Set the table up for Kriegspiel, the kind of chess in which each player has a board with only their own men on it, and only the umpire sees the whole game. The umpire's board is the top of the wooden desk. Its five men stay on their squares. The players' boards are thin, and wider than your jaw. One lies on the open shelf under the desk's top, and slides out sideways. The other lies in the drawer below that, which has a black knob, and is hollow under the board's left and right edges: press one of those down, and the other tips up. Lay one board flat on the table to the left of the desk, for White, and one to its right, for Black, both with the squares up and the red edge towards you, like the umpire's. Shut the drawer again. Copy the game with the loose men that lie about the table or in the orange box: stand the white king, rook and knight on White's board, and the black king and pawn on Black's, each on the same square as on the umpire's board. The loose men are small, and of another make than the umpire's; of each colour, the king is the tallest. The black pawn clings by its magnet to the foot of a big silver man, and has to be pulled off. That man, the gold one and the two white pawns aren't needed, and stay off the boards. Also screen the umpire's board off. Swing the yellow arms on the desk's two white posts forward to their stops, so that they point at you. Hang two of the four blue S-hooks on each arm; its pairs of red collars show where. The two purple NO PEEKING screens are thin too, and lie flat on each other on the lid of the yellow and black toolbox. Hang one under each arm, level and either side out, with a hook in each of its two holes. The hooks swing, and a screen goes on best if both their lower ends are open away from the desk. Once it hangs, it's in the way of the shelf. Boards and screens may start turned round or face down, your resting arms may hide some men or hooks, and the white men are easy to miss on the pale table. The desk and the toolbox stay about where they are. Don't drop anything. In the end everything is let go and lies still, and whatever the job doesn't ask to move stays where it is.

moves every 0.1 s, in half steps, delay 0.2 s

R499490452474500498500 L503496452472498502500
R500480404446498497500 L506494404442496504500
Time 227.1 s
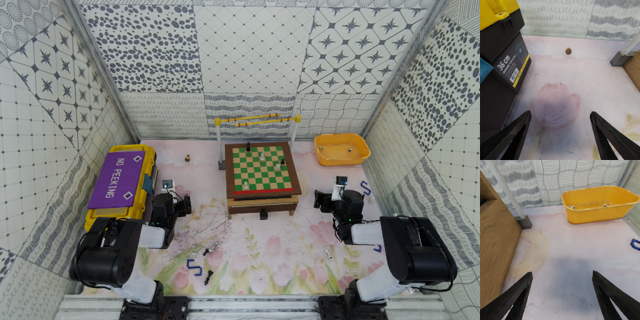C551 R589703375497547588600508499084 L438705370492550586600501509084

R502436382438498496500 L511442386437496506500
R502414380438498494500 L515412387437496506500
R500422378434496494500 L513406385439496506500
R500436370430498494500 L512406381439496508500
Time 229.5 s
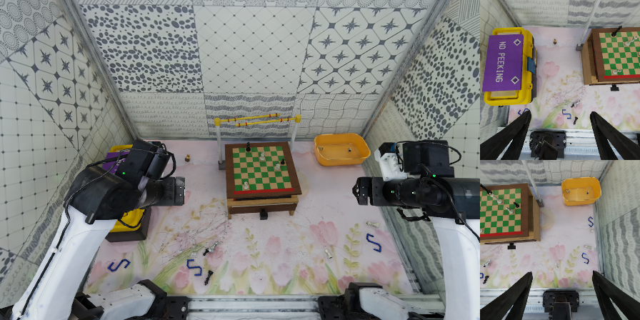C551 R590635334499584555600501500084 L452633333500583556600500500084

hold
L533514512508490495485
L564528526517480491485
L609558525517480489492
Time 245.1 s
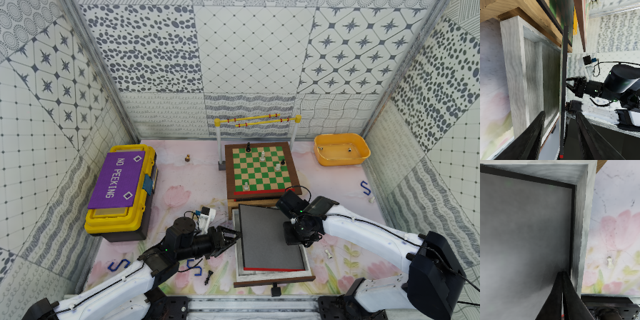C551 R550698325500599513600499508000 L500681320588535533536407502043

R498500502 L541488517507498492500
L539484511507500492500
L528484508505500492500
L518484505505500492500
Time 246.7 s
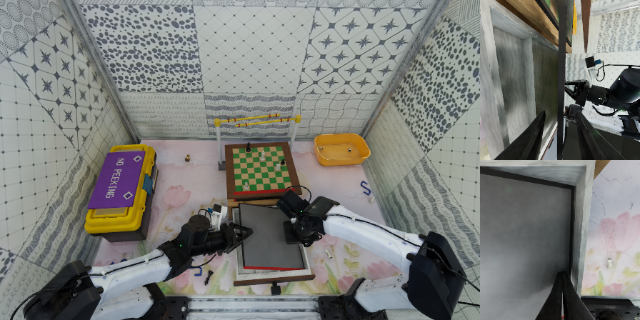C551 R550698326499599514600500507000 L509682323589533532535406502032

L500498500500500500494
L500498498500500500494
L500498500500500500494
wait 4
R515468485492498495500
R532438472489494491500
R558410478491494491500
R587392488497494492500
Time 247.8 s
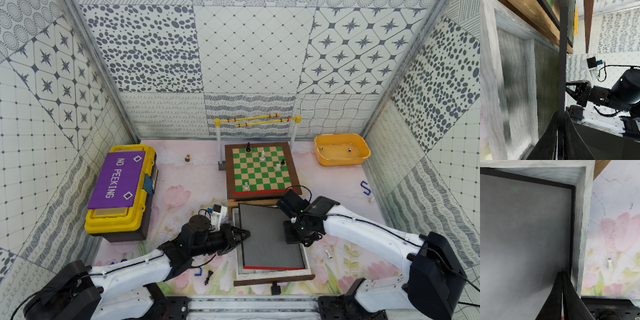C551 R549697325498599513600501508000 L508683323588534533536407502006

R592404502503500492500 L496490494496500504495
R580424507503504492500 L491484487491498509495
R554456497499500488500 L491468485493498508495
R535476492497498488500 L493462488493498508495
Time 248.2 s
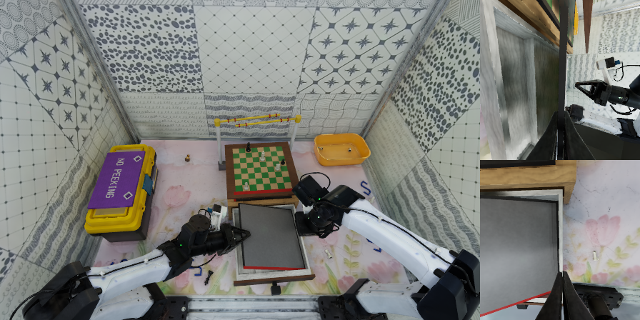C551 R556684327494599514600505507000 L508682323588535533536407503006

R527484488497498488500 L499464492496500504495
R525486490499500490500 L502462494498500502495
R525486492499500490500 L500480498
R523484491501502490500 L498496498
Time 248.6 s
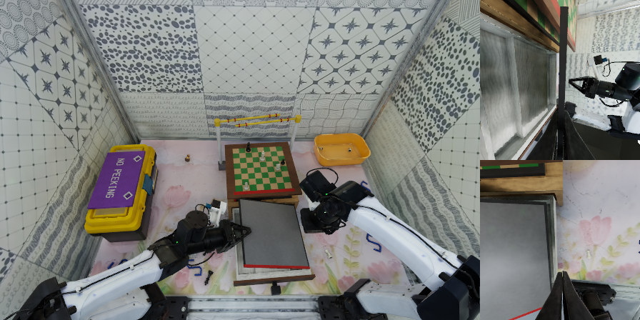C551 R559682327494599513600505507000 L509671321589533533534406502006

R520486493501500490500 L496510500
R518488497503502492500 L496512500
R514494499502502494500 L498508500
R508496499 L498506500
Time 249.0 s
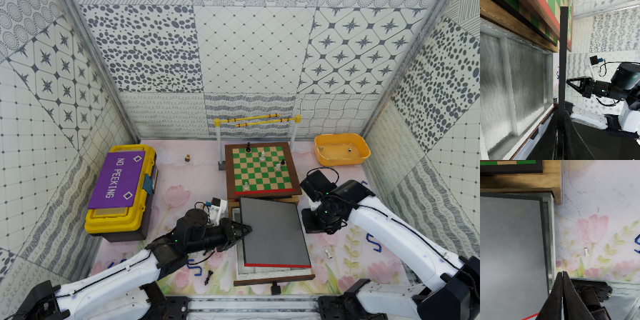C551 R560680327497599513600502508000 L509669321589533533534406502006

hold
hold
hold
hold
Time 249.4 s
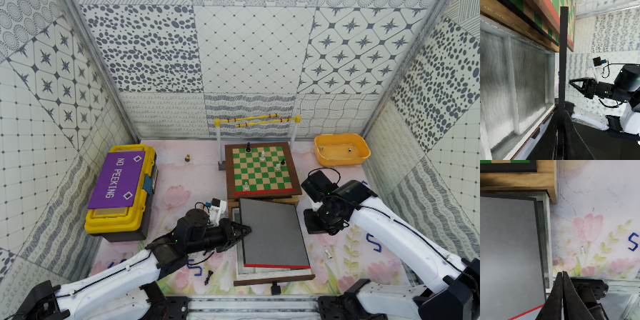C551 R562680326499599513600500507000 L509670321588534533535406503006

hold
R499472488514484495536 L486504475472510506495
R500446476527468490536 L469506450443518510495
R490418461541450487524 L445468446423512507495
R487406457547442485500 L427438449416502503495
R485410457547440483500 L415416456416488499495
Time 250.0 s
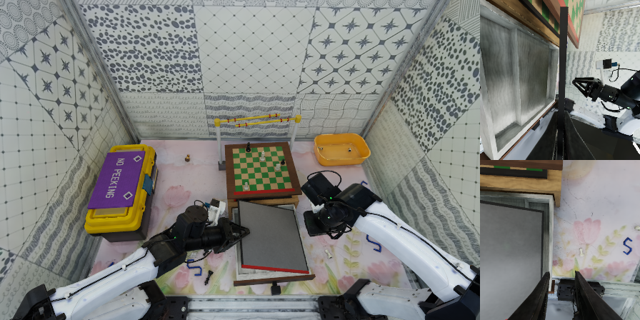C551 R561675324499598522599498517035 L506668319588540526538408513006

R484416461545442481500 L410412462418480497495
R480420465547442479500 L414418470428476495495
R478420469549442479500 L419422477436474492495
R474418470551442483500 L441436484456480491495
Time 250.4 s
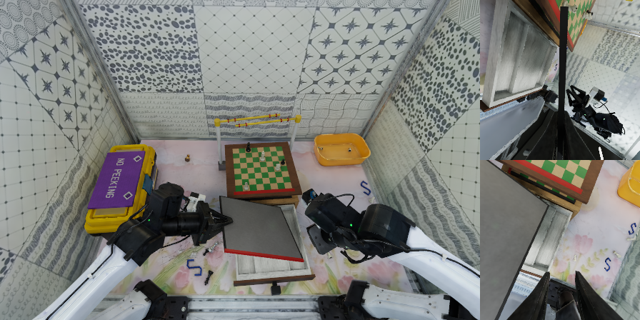C551 R555659316489589544586486548035 L493649320587543524530415544006

R474414470553444485500 L458446495471484490495
R462410469557442488500 L481474491480494493495
R450410467559442490500 L495496490482500495495
R436412466563444488500 L501510488484504497495
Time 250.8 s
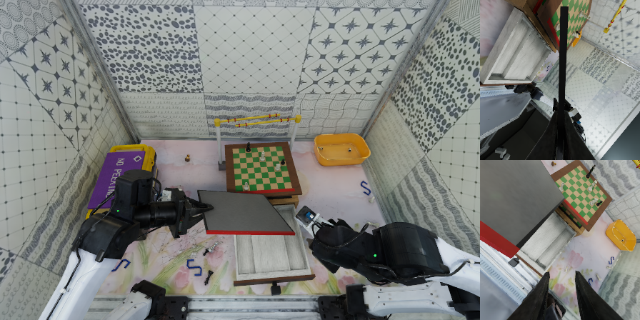C551 R549645308473577558563468571035 L483635321585542532517420558006

R422414463565444488500 L503510488488504497495
R414424464563450490500 L503506490490504497495
R408434464559452494500 L503504492492504497495
R413454480548466497500 L503504492492504497495
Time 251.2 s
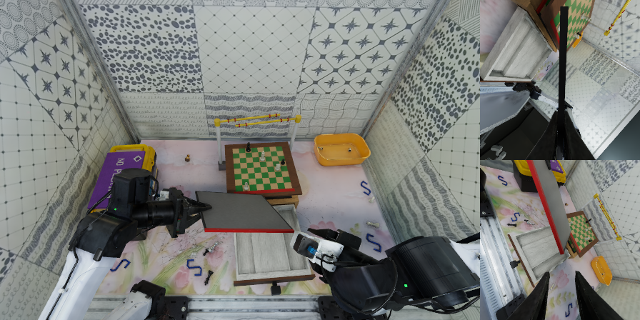C551 R539631300453560564535446577035 L482635320585543531517422561006

R424466497542476501500 L502502496
R445500518528490496500
R462528532514498493500
R476522525506502496500
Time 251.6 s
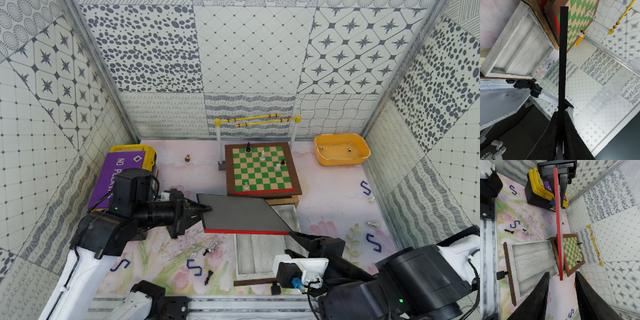C551 R528625297442548566518429568035 L482635320586543528517424563006

R480512507
R478504493498494504500
R481506491498494502500
R484508493
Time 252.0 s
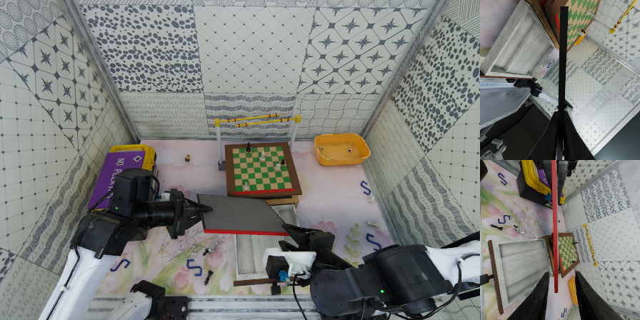C551 R526627302446546570517424563035 L483635319586543528517425563006

R484508493
R486510495
R490508495
R494504498
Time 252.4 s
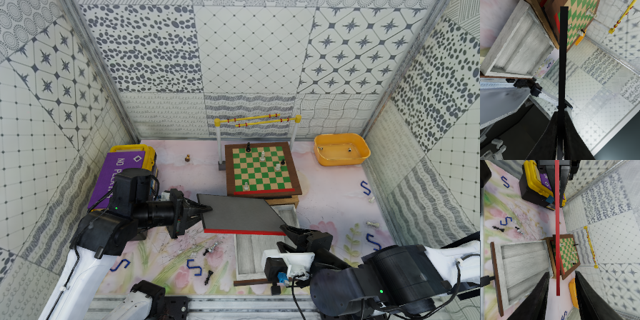C551 R525627302444546569517425564035 L483635319586543528517424563006

hold
hold
hold
hold
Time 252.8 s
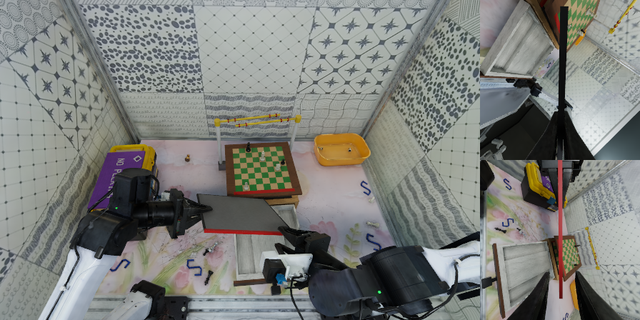C551 R524628301444546568517425564035 L483635319586543528517424563006

R482504507500498502500
R465506512498494506500
R459512521500496506500
R458514523500496504500
R470516526500498502500
R480520529500500498500
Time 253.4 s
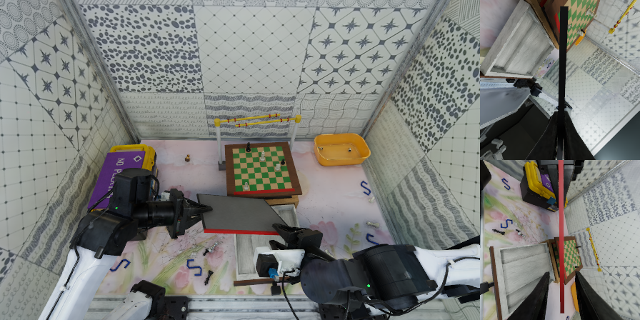C551 R520630304444547568517426565035 L483635319586543528517424563006

R489514519
R492504507
R492498499
R494498498
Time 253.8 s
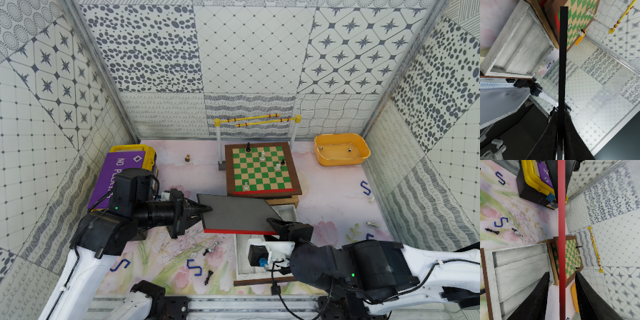C551 R518634309446547569517425564035 L483635319586543528517424563006

R496498498
R496498500
R498500500500500502465
R498500500500500500465
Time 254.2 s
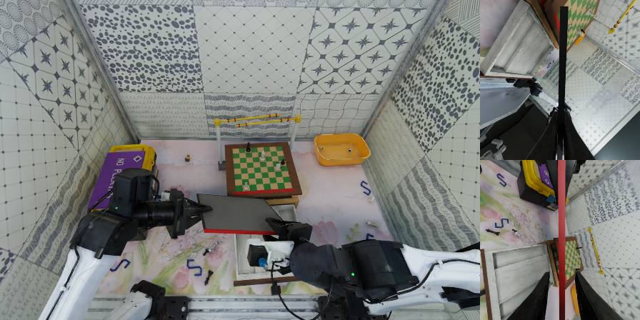C551 R518633309445547569516425565035 L483635319586543528517424563006

R498500500500500500484
R500500500500502500495
R500500500500502500495
R500500500500502500495
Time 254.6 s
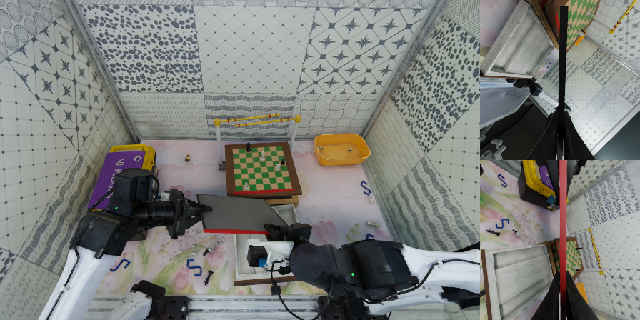C551 R517633309444547568516425565006 L482635319586543528517425564006

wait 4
L500500500502500500531
L500500500502500500531
R502496502 L500500500502500500521
R506488502
R506486502
R506486502 L500504500
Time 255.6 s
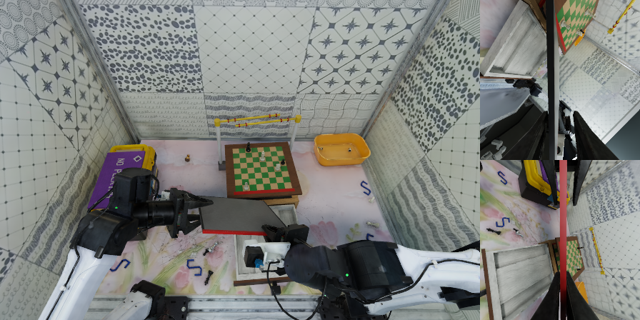C551 R517635309446549568515426565006 L483635320586542528517424563035

R506488500 L482500475492508499500
R506488500 L463496450488516499500
R504490500 L450480461492508499500
R500494500 L453472477498502498500
L475484480
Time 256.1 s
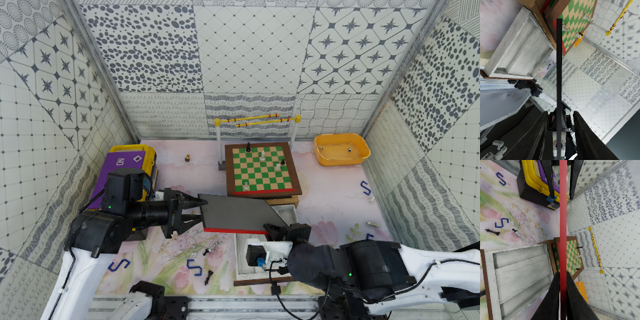C551 R518634309445547569517426565006 L478633319585543530517424562035

L493496480494506496500
L506504476492510495500
L507502480492508495500
R547488517496522524495 L507500484492506495500
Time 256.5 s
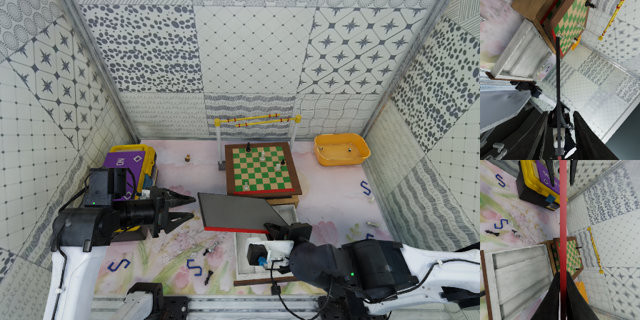C551 R518633309445547569518426565006 L472631319584543533516422561035

R594474534493544548495 L507500486492504495500
R633474547492562566495 L510524501507498520464
R647482552489570571495 L515550517521492547464
R635502551490570569495 L537576512534496564486
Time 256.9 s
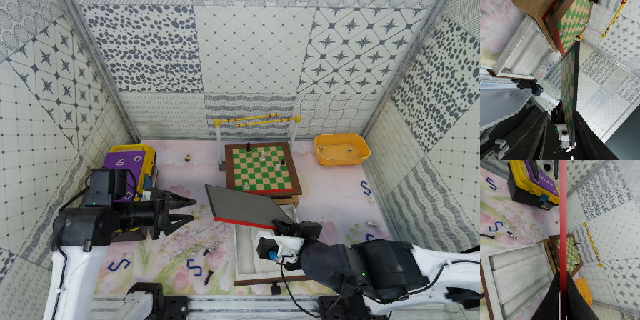C551 R525630311447541574533430563006 L473631317584544530518423562025

R621518548488568565495 L547590513542494571500
R605526545488564565495 L562600506546496571500
R597526544490562569495 L570600506552494569500
R583534545491560574495 L578606497556496568500
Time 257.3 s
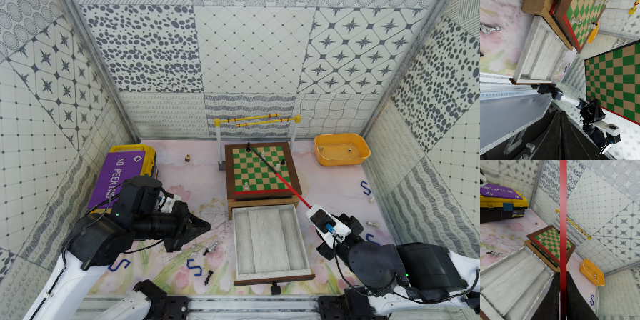C551 R548627318460527588574454548006 L484641309575562523548425544000

R567538546495560578495 L585606487560496564500
R545546551497556584495 L584608475564498558500
R526552556500552588495 L582606465569502555500
R514564565504548590495 L577606461571504549500
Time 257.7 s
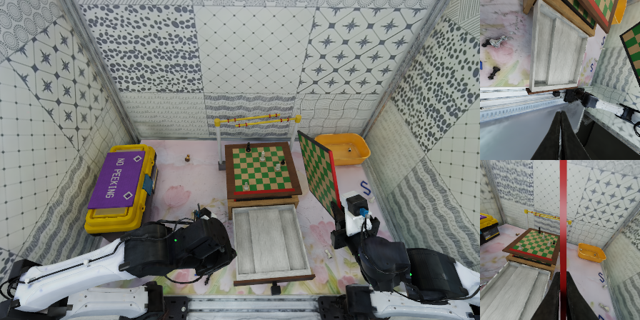C551 R563633325483520596597485521006 L500659298553581526580442517000

R503570572508542595495 L577598459573508545500
R499578582512536597495 L575594461576512541500
R494586588516532599495 L579586461576516537500
R496596594520530599495 L576570469566516526500
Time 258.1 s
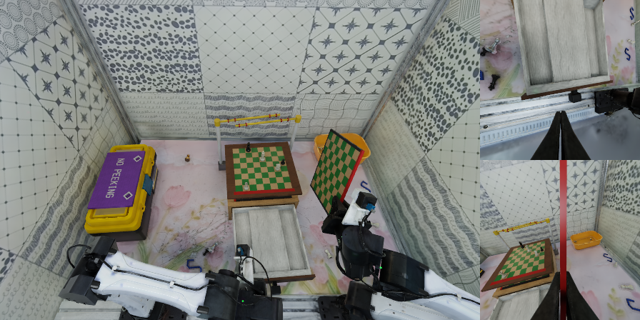C551 R570644335508516598597523488006 L514682284529585544596473490000

R500600596526528602495 L570558478557516522500
R508602595529526602495 L550530505543510511500
R514600593533524604495 L535510524532506504500
R518600587535520602495 L519490543524504498500
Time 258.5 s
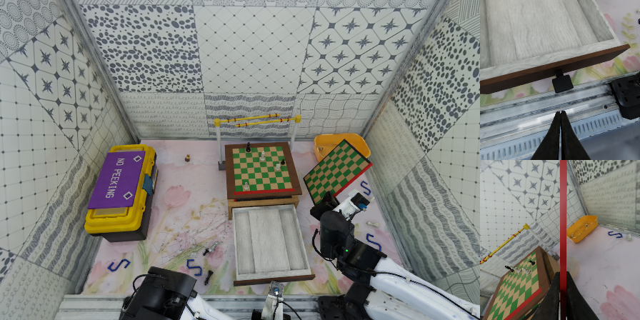C551 R573664349526518595576557468006 L528699274520576561597495475000

R521592582541520603495 L517480551518504493500
R518582565538516591495 L513480573518506493500
R517570551535512578495 L508478595518506493500
R510542537530506562495 L502474618518506495500
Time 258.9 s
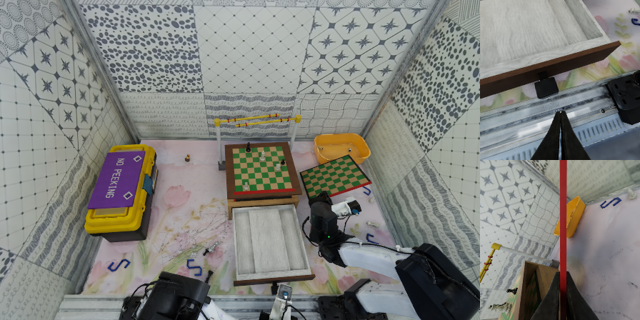C551 R578686363536523591540584463006 L532701276522574564596497471000

R506530526525504548495 L504470631516506493500
R501524518522500537495 L497474646518504495500
R499524516518500533495 L494476648518504497500
R499526510512498525495 L493480644518504499500
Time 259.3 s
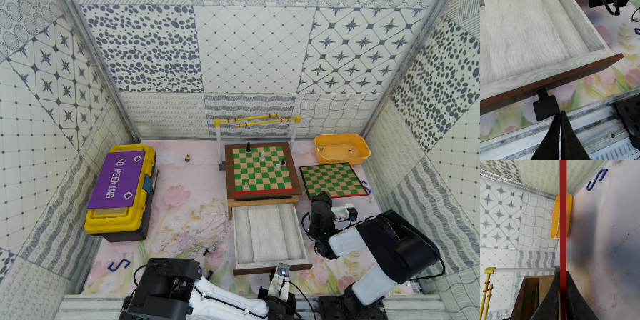C551 R581695369537523590513595471006 L532700292524573564595495469000

R502524506509498521495 L491482640516504501500
R500516504505498514495 L487484639514502501500
R498512502501496508495 L483484637514500501500
R496508500502496506495 L478486619512498501500
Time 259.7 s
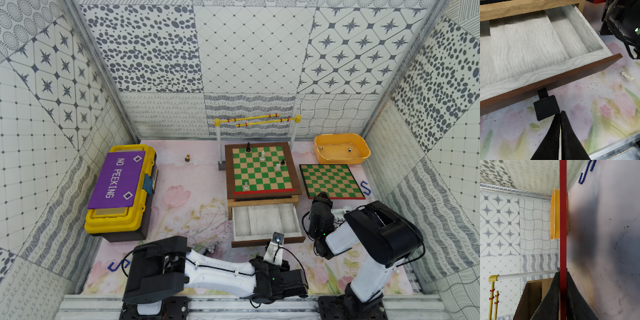C551 R582699371536522591502597476006 L530700313524572566595497468000

R496510500 L473488602512494501500
R496510500 L477490575512494501500
R496512498 L478492557510494503500
R496512498 L483494547510494503500
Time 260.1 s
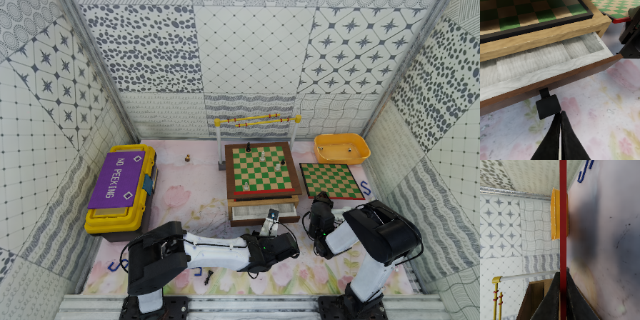C551 R582698371536521591500597477006 L528700331523571566595498469000

R498508498 L483496545510494503500
R500508496 L481494549510492501500
R502504496 L479494551510488501500
R502504496 L481496541510488501500
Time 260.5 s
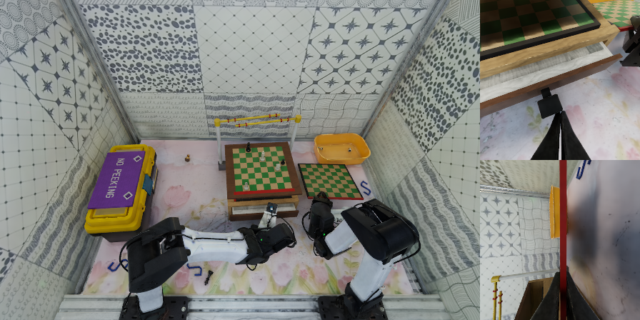C551 R582699371534522591499597477006 L527699335524571566595498468000

R502504496 L484496531510490501500
R502504496 L488496525510490501500
R502502496 L488496523510490501500
R500502498 L488496523510490501500
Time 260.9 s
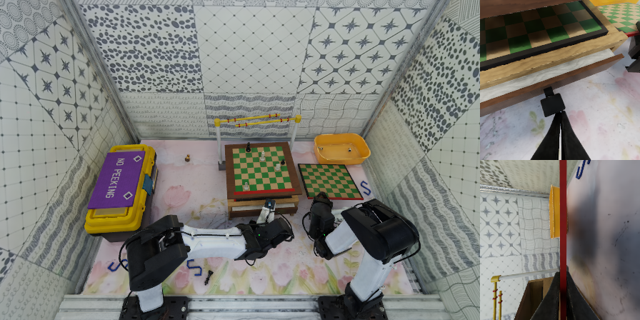C551 R582699371534522591499597477006 L526699338523571567595498468000

L488496523510490501500
L489496521510490501500
L489496517508492503500
L489496511506494502500
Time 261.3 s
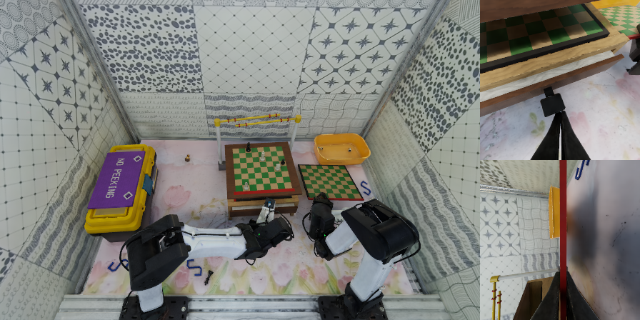C551 R582700371534522591499597477006 L526699339523570567595498469000

L492498507504496502500
L494498504
hold
hold
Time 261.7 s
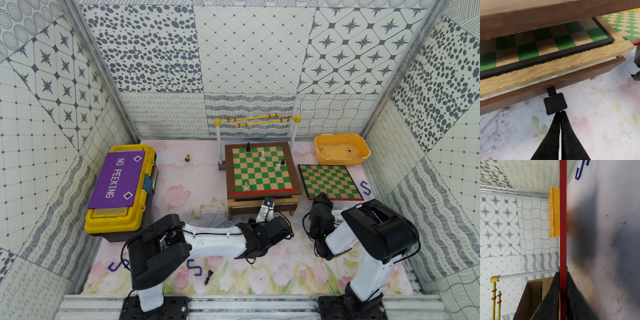C551 R582700371534522591499597477006 L525699341521568570596500472000

hold
R502514502 L493496478500498502500
R500530502504500500495 L491490455500496504500
R500538502 L498484444500498502500
R500530502 L508480436496504500500
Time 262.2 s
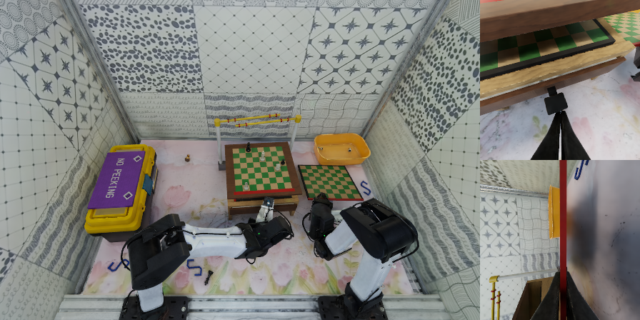C551 R582702371534523591499597476006 L525699341519568571596500473000

R500506504508500503495 L511482449494506496500
R498508504 L506484464494504496500
R498504504 L506488476494504496500
R498504504 L505490478494504496500
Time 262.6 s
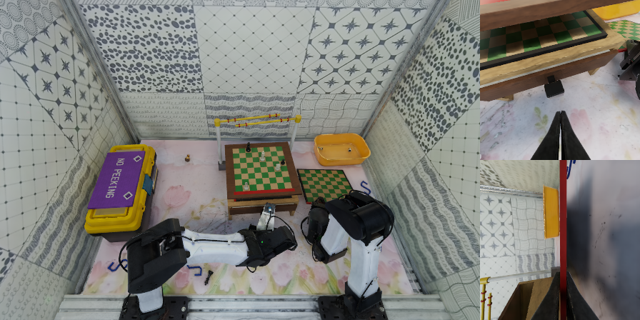C551 R582708370534523591499597476006 L525697336517567572597503474000

L508490476492506495500
L508490476492506495500
R498502502498500498540 L509492479494506496500
R498502502498498498540 L509498485494506498500
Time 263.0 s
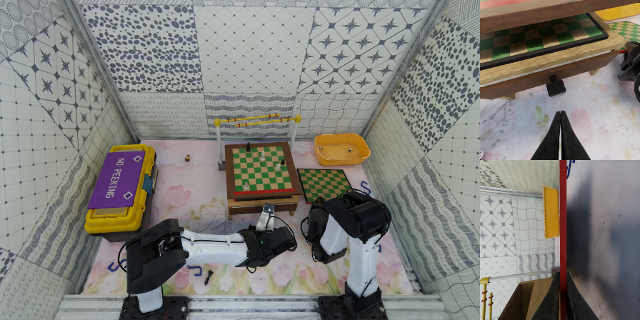C551 R582708370534522591499597477006 L524697335517566573597503475000

R500502502498500498540 L507504490494504498500
R500502500496500498533 L504506494
R500502500496500498526 L504502496
R500504498496500498511
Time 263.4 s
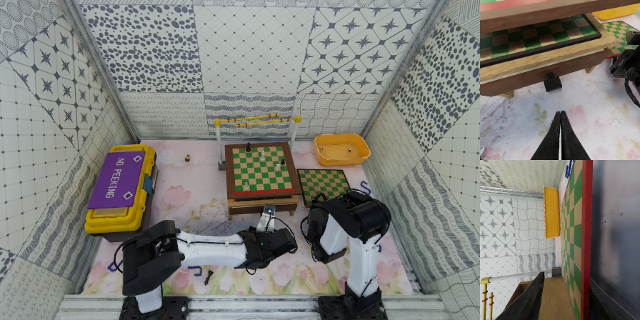C551 R582708371534521591499597478057 L525696333519568571596501473000

hold
hold
hold
hold
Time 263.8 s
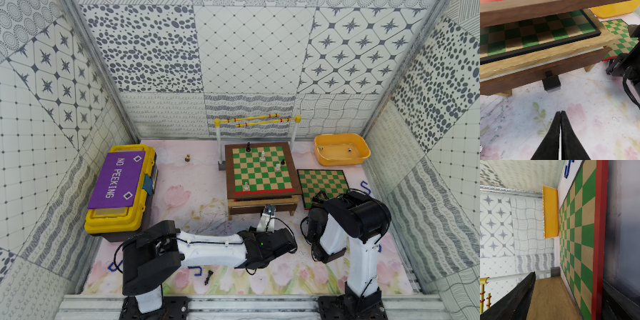C551 R582708371534522591499597476075 L525696333520568570596500473000

hold
hold
hold
hold
R501520486474498504500
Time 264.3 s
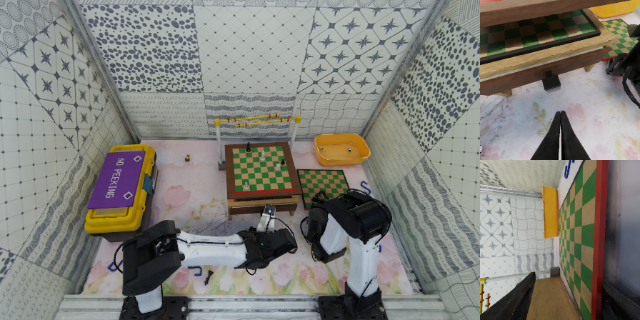C551 R582709371534523591499597476075 L525696333520568570596500473000

R502544472447498509500
R499528480449500515500
R501520492459502519500
R493528488469500514500
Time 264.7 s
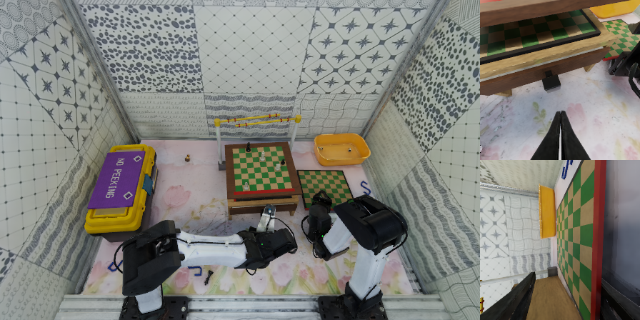C551 R582707370534531589498595467075 L525696333520568570596500473000

R487528481479500511500
R484524469487500509500
R482514467493500508500
R483510459496500506500
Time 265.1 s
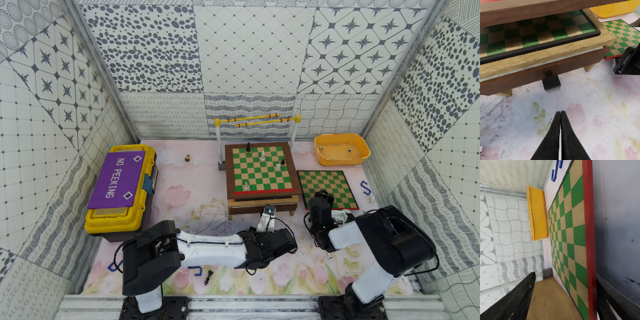C551 R582708368534544583493589455075 L525696333520568570596500473000

R487512453494500502500
R495490460492502499465
R502466468492502499464
R501442488500504502480
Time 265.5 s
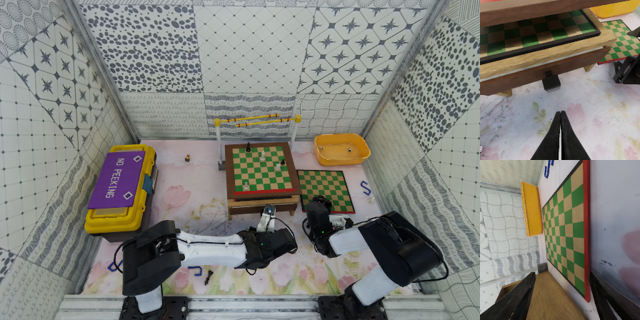C551 R579709363531548582494587452068 L525696333520568570596500473000

R496436504506504504500
R493464508
R496488504
hold
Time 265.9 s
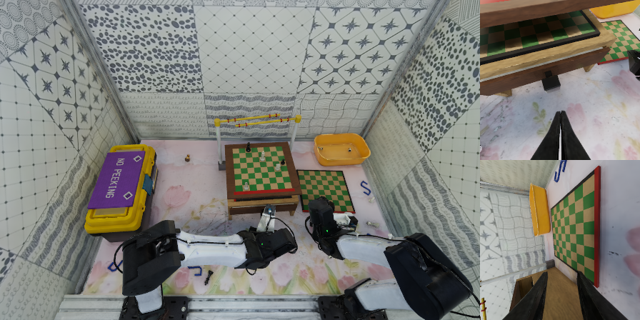C551 R579699362530546584492589454040 L525696333520568570596500473000

hold
R496496502
R496496504
R496494504
